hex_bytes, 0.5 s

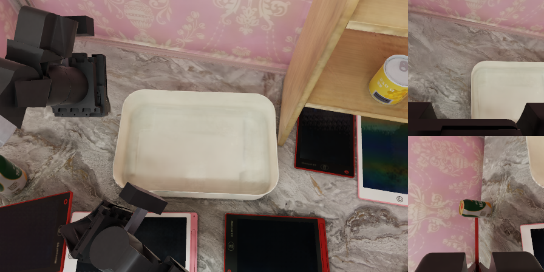R -241 619 102, -73 35 59, 44 90 0, 3. L -194 545 308, 12 83 54, 99 -10 -6, 40. Camera 775, 0 91 42, 100 -1 0

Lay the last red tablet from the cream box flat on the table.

446947AF381D7F57EAFFF80080080080080080074A
